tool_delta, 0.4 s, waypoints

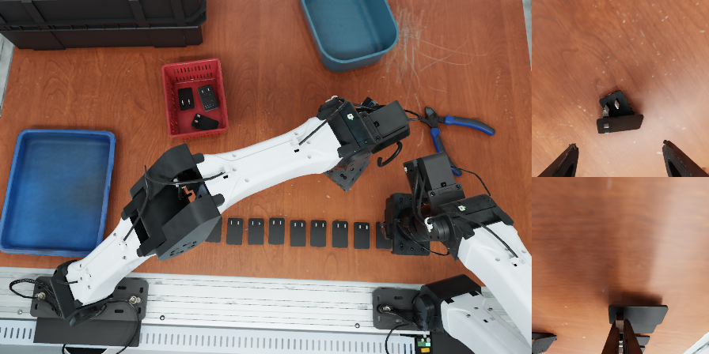R 236 823 130, -20 97 11, -4 10 -99, 5. L 127 800 254, 1 97 24, 78 14 -60, 72. Camera 855, 2 96 26, 100 -2 0

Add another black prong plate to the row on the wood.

R500500500500500500514 L505499518501501499501
